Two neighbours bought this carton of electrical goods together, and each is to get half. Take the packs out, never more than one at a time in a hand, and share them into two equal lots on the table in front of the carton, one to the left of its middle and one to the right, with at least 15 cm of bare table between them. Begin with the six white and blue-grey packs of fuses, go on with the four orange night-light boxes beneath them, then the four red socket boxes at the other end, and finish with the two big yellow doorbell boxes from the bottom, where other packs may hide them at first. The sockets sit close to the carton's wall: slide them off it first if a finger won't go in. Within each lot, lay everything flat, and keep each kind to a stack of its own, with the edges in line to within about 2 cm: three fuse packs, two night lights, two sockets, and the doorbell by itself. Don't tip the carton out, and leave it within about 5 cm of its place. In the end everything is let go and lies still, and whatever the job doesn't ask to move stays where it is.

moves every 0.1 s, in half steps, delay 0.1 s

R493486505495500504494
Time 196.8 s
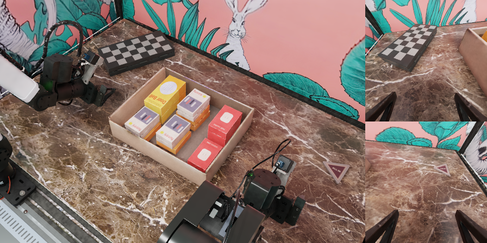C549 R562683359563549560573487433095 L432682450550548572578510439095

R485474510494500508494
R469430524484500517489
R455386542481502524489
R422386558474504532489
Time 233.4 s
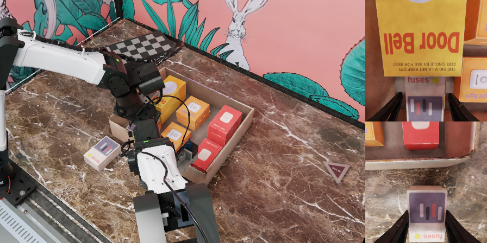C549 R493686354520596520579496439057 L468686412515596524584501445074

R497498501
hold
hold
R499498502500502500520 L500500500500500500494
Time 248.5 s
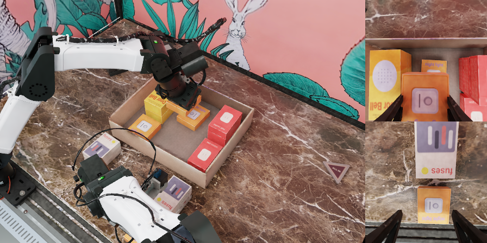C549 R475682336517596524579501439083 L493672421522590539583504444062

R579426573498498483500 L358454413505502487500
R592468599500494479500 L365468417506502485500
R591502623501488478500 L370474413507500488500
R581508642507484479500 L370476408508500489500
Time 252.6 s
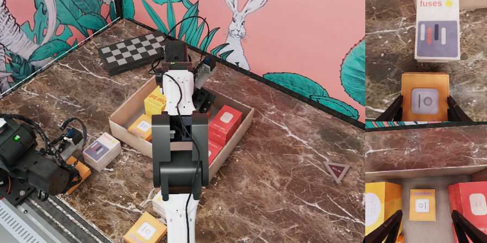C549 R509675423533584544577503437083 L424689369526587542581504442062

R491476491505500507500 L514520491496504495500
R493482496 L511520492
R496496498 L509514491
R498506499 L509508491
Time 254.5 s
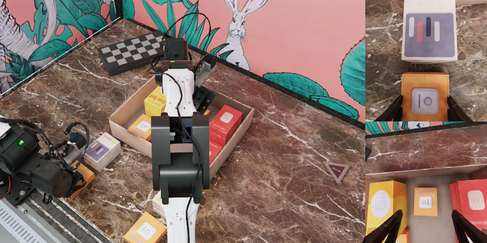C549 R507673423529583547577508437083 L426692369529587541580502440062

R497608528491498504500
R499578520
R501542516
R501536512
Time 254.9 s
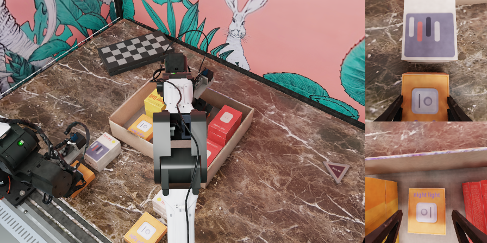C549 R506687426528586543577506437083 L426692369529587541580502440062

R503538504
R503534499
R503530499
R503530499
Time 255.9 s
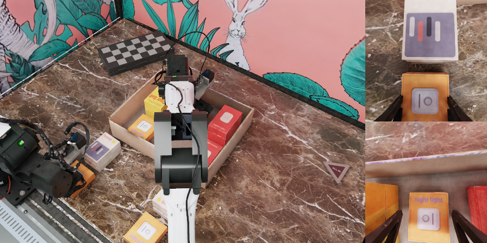C549 R507690427527585545577509437083 L426692369529587541580502441062

R499510493
R499486497
R499484497
R499484497
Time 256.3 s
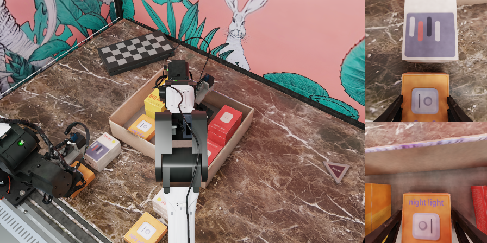C549 R507694427527586543577507437083 L426692369529587541580502441062

R499486497
R499486497
R499486497
R499486497
R499486497
R499486497
R499488497500500500494 L502500501500500500522
R498488499502500501494 L502500501500500500522
R498488504502500501489 L502498501503500499513
R499486506504500500489 L505494507
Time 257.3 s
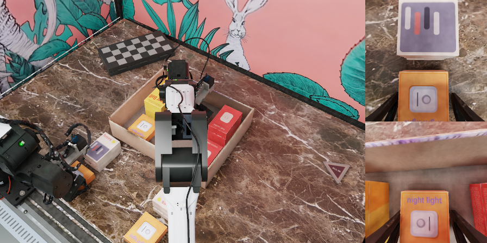C549 R507694426527587541577506437076 L425693367527588538580501440083

R499490506504500500489 L504492509506500497500
R501492507504500500489 L504492509506498497500
R501492507504500500489 L505492507506500497500
R501492507503500499489 L505492507506500497500
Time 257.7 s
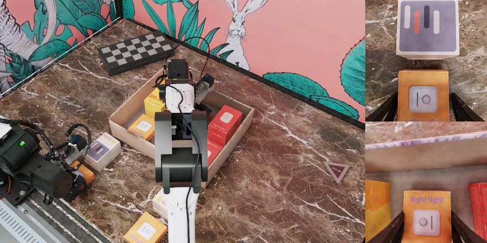C549 R507693426527587541577506437067 L425693367527588538580501440083

R499492506503500499489 L505494507
R501492507503500499494 L503494506
R501492507503500499494 L503496504
R501492507503500499494
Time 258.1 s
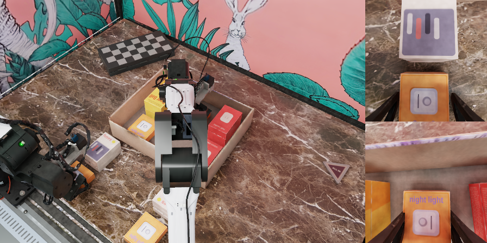C549 R507693426527587541577506437066 L426693368528587540580501440083

R501492507503500499504
R499478506 L501484498
R499462506 L498472499
R500422504 L498432499
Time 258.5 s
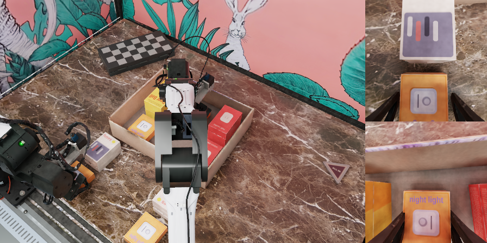C549 R507692426527587542577507437066 L426691368529587540580501440083

R501386498 L495402502
R494372456 L501382528499498506500
R488376412 L505382555499498511500
R479428355491500500500 L517426600497498519500
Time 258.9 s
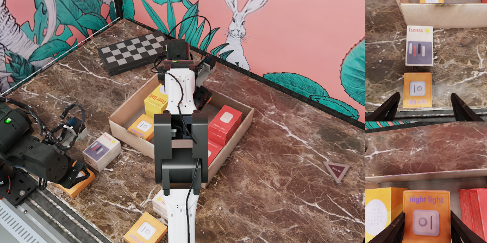C549 R507674427527585546578510438066 L430674369533586539581495442083

R475478330489500499500 L529468620491504525500
R472522322489502499500 L554504619484510526500
R473534337494504499500 L588512603478518520500
R469526350 L628508584476522507500
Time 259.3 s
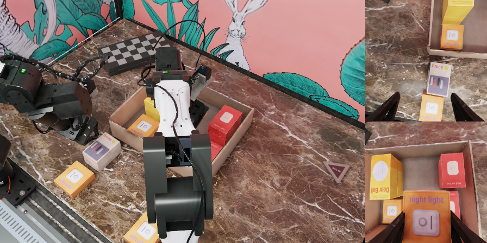C549 R502665398525587543579507440066 L434666392518590541587505452083

R467516353504506497500 L648506576477520501500
R460512354505508498500 L651502564477516497500
R454516351503508499500 L645506559477510497500
R450524351499510497500 L606516538481508497500
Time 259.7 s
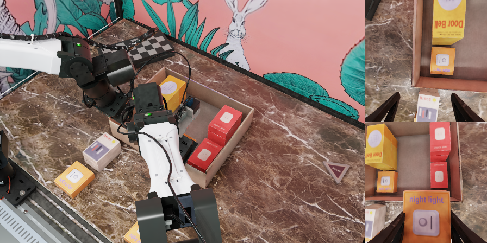C549 R494664372523585546581509442066 L455667407513594532585506448083

R449530344493512496500 L565522519486506497500
R449540340489514494500 L526520498488506498500
R453544337487518491500 L515510492488504496500
R470570353486520488500 L513506493491502495500
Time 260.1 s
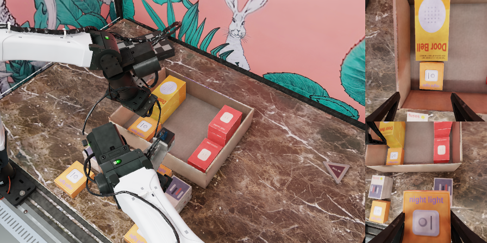C549 R479663349517585551583515447066 L465669412513595529584505446083

R486594373488524485500 L513504493491502495500
R518600419491526482500 L512506495491502495500
R532588461496524482500 L512506495491502495500
R535558489499522484500 L512506495493500496500
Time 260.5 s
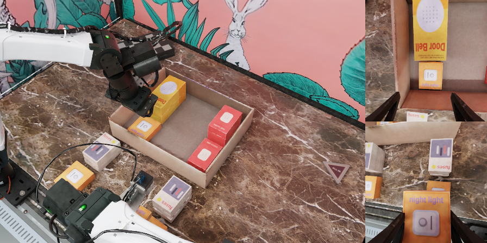C549 R471673330518587546583512445066 L465669412513595527584504445083

R530538500501514485500 L509504496496500495500
R527524501499510484500 L508500498
R528524499499508481500 L504498500
R530526495497506480500 L504498502
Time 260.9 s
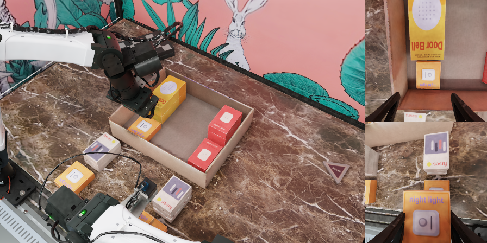C549 R471676330519587546579515441066 L466670411514596524583502445083

R530526495495506479500
R528522494496504482500
R519512494498502487500
R513504498499502493500
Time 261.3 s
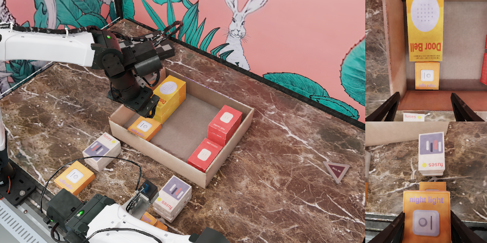C549 R473679330525586545579509439066 L467670411515596524583501445083

R507502499
R505502498
R505500496
R504500497
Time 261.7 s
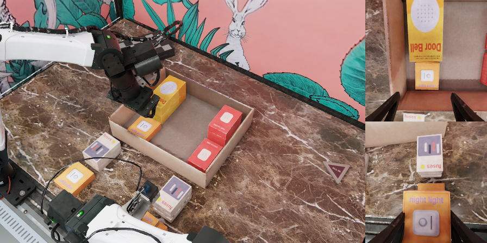C549 R474679330526585545579508439066 L467670411515596524583501445083

hold
hold
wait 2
R506516510 L501526503
R513530518 L504550505
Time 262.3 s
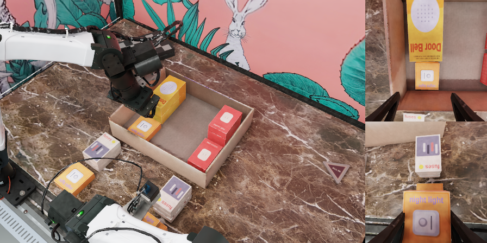C549 R475679330527585545578507438066 L467670411515596524583501445083

R511540522 L510582507
R500538521500494504500 L517604511
R488530519502492505500 L518598509
R483524516502494508500 L516576508
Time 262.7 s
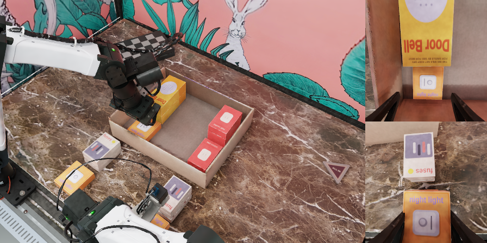C549 R480685332531585543577504436066 L467681412514596524584501445083

R481520510502494508500 L516548508
R482520509501496507500 L515536506
R484514505501496507500 L507532504
R484510505501496507500 L502528501
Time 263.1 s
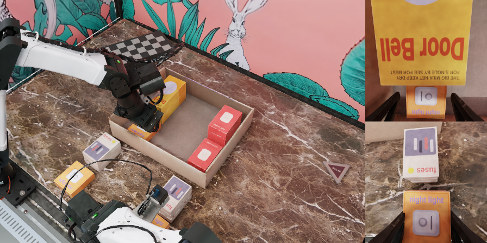C549 R479688333530585544578505437066 L468688413516596525584500446083

R486506504501496507500 L500522500
R486504504499496506500 L500518500
R486502504499496506500 L496520498
R487502502499498506500 L496516498
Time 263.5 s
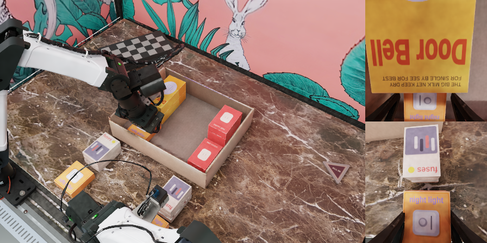C549 R479688333530585544578505438066 L469689413517595525584500446083

R487502502501498507500 L496510498
R487502502501498507500
R488502501499498506500
R488502501
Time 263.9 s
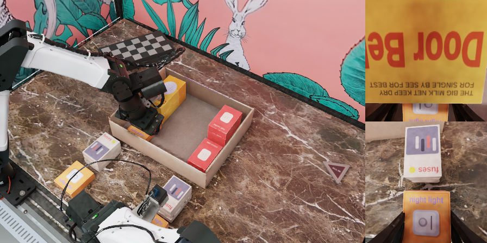C549 R479688333529585544578505438066 L469691413515596525584501445083

R488502501
R490502502
R491502500
R493500501
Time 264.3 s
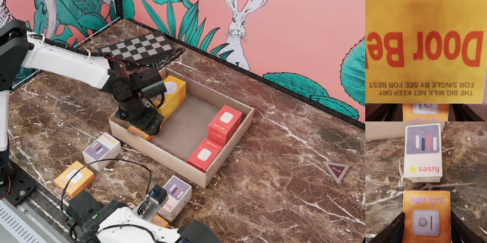C549 R479689333529585544579505438066 L469691413515596525584501445083

R493500501
R493500501
R493500501
R495500502
R495500502
R495500502
R495500502
R496500500
R496500500
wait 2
R497500501502500501518 L500500500500502500494
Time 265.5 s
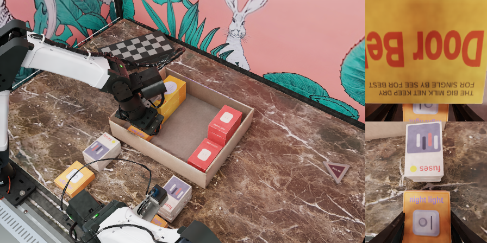C549 R478689333528586544579506438066 L468691413515596525584501445083

R497500501502500501518 L500500500500502500494
R501500498501500498512 L500500500500502500489
R519498494498502490500 L502500501500500500489
R521498495498502490500 L502500501500500500489
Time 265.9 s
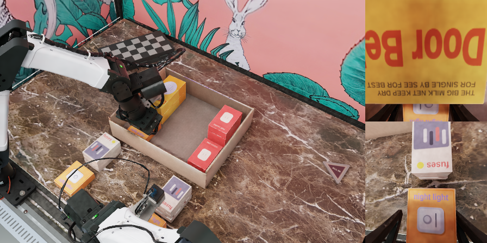C549 R475689334523586545579510439083 L468691413515596524583501445071

R518498496498502490500 L500500500500500500489
R518498496498502490500 L500500500500500500489
R518498496498502490500 L500500500500500500489
R515498497500502491500 L500500500500500500489
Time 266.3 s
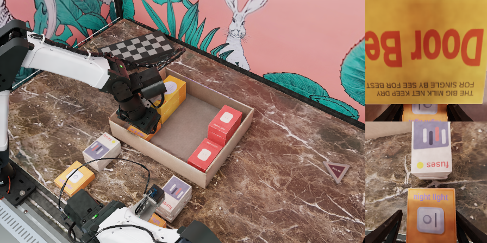C549 R475689334523586544578510439083 L468691413515596524583501444063

R514498499499502493500 L500500500500500500489
R510496503 L500500500500500500494
R504496505 L500500500500500500494
R502496505 L500500500500500500494
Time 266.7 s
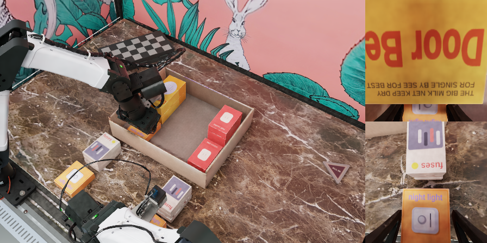C549 R477689333526586543578507438083 L468691413515596525583501444062

R500498504 L500500500500500500504
R498484504 L500486500
R498472504 L500470500
R497432505 L500428500
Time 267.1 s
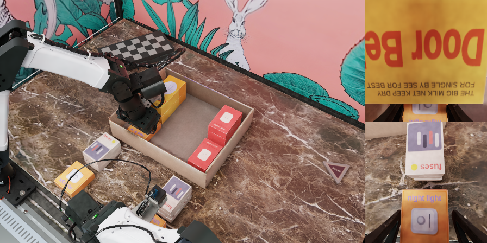C549 R478688333527586543578506438083 L468691413515596525583501445062

R497398505 L502386501
R525388538496500500500 L494344490
R556402566487500495500 L484318478502500492500
R585446592472498489500 L440350439
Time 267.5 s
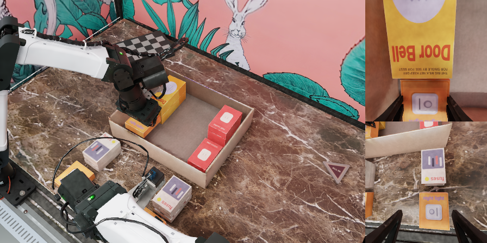C549 R478673339527585545576510436083 L469679413513596524583502444062

R579482603461490488500 L407394403501502498500
R567508613456482493500 L379448375
R559512619460480499500 L372480371498502504500
R558506626464480504500 L376490380
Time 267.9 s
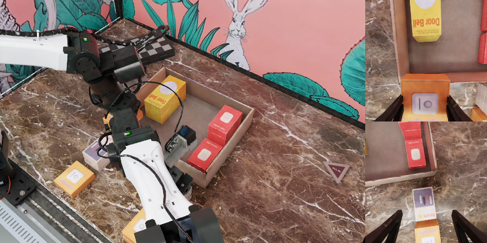C549 R496668356537589528571492430083 L456665398516596524581501441062

R560502629467482503500 L382488385502496496500
R556506620467484503500 L385490387503494495500
R554512608464486504500 L384498391502492496500
R535516571472488506500 L396528411501488498500
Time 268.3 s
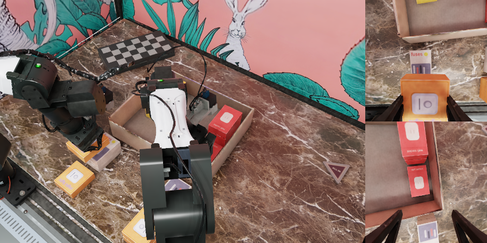C549 R509668380539591515571480433083 L437665377517596522577501436062

R521518541480490508500 L408556431503484499500
R502514505486490509500 L441562466503482499500
R491506500491492509500 L473550490503482495500
R486506501495494509500 L503520504501484489500
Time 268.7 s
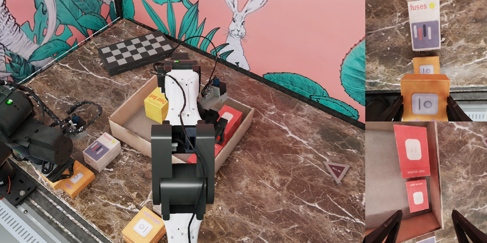C549 R515670387540591507572473436083 L422674365513596524576506435062

R485506503497496510500 L512504504499488488500
R485510503497496510500 L510494503500492491500
R484508505499496511500 L504494505501494494504
R486508504500496509500 L500494504503496495500
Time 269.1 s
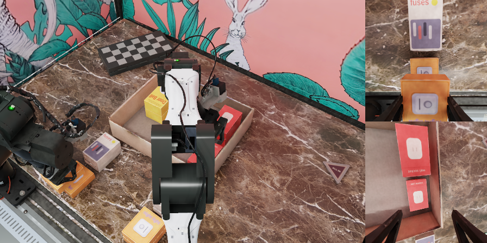C549 R515670387539592506573473438083 L424676365516596523579502439063

R491504504502498505500 L499494506
R495502502 L499496506
L498496504
hold
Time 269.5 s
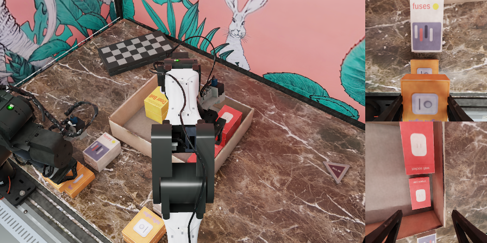C549 R513671387536593506575475439083 L424676365517595524580501440064

hold
hold
hold
hold
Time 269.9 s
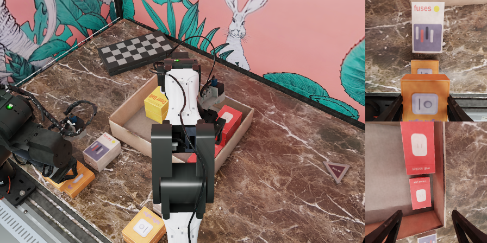C549 R513671387536593507575475439083 L424675365518595525581501441064

hold
hold
hold
hold
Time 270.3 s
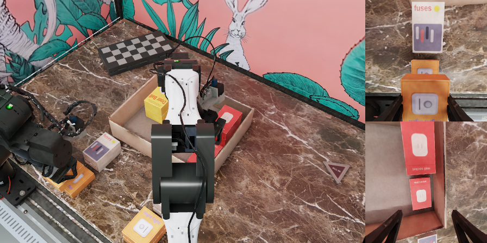C549 R513671387536593507575475439083 L424675365517595525581501441064

hold
hold
R501512503500500500494 L507516513
R503530504500500500494 L515530524
R503550506500500500492 L518540525
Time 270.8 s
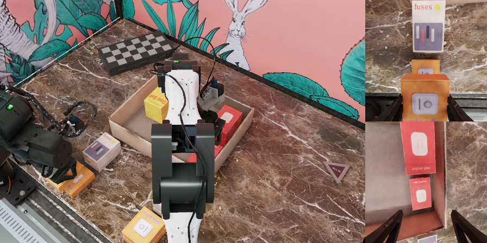C549 R513672387536593506575475439080 L423677366517595525580502441064

R505562512 L525542522
R507568517 L525534509
R508574520 L522528501497504496500
R508578515 L521520495496504495500
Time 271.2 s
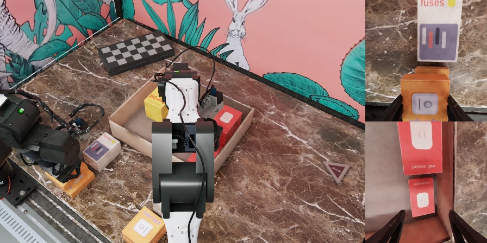C549 R513680387536593507575475439074 L424683370514595527581504441064

R507576513 L518520496
R505560512 L513516498
R505548512 L513510498
R506532510 L511506497
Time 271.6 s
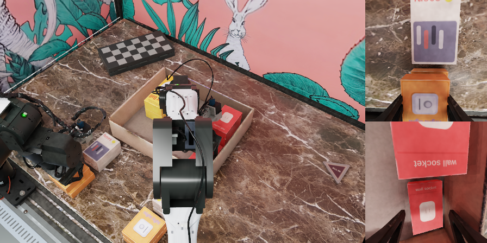C549 R513689388536593507575475439074 L425685370516595526580503440064

R505522507 L511504497
R505518503 L508504498
R506518501 L508504498
R507518499 L508504498
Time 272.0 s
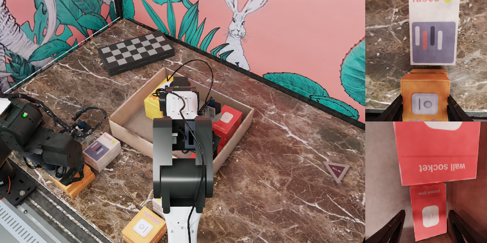C549 R513691389536593509575476438074 L425685370516595526580503440064

R506518497 L506502497
R505516498 L504502497
R505508498 L504500497
R503502499 L502500496
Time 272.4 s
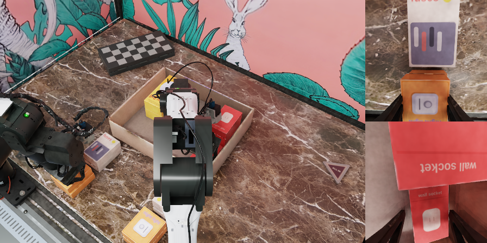C549 R513693389536593507575475439074 L425686370516595525580503440064

L502500496
L502500496
L502500496
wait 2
R494500503
R489500508503500504500
R481500515505500507500
R474502520506498510500
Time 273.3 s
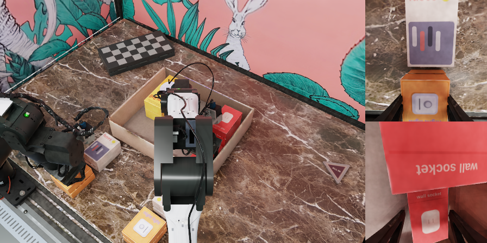C549 R514693389536593507575475439074 L426686370516596525580502440064

R472500523513494518500
R467498528518492525500
R464498529523490530500
R461494531526488532500
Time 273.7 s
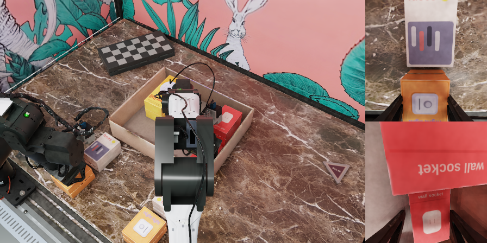C549 R513694389533594508576479439073 L426686370517596524580501440064

R460492533523488528500
R461490531520490522500
R461488531517490518500
R462488530517492516500
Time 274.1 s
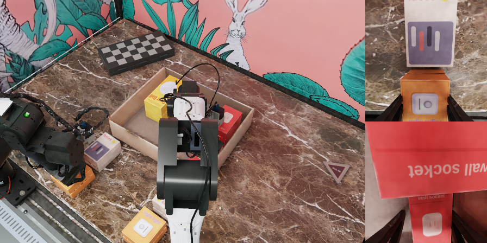C549 R513694389527596512578486439073 L426686370517596524580501440064

R462488530517492516500
R462488530517492516500
R465488527513494514500
R470486523512494511500
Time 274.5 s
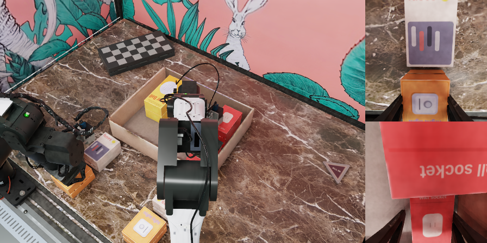C549 R511695391523596515579491440073 L426686370517596524580501440064

R485486512507498504500
R503486504
R511488497
R511488497
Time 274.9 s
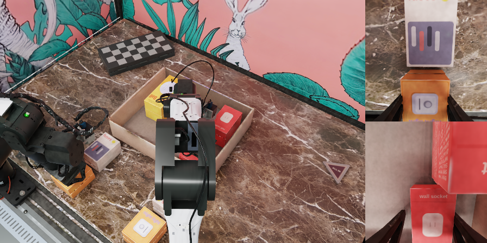C549 R507695394517597519582497442073 L426686370517596524580501440064

R511488497
R511492497
R510496494
R510500494
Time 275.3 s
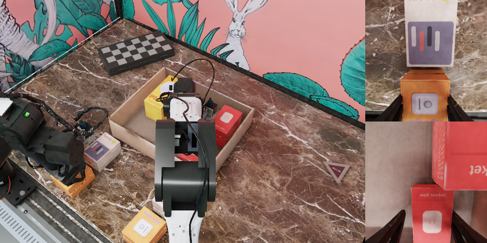C549 R507693394517596521582498442073 L426686370517596524580501440064

R507500495
R507500495
R504500497
hold
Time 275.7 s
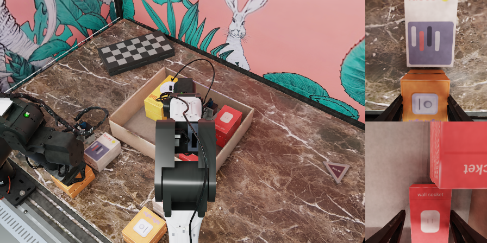C549 R507693393519596520581496442073 L426686370517596524580501440064

hold
hold
hold
hold
R505500498 L502500501500500500520
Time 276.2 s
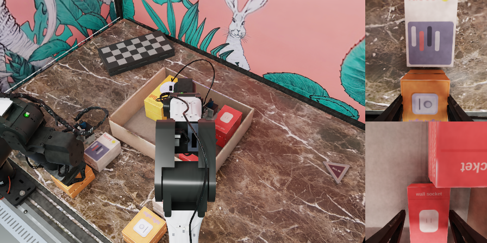C549 R507693393519596519581496442073 L426686370517596524580501440064

R512500495 L502500501500500500520
R510482494 L500500500500500500513
R507466495
R503422495 L501482498
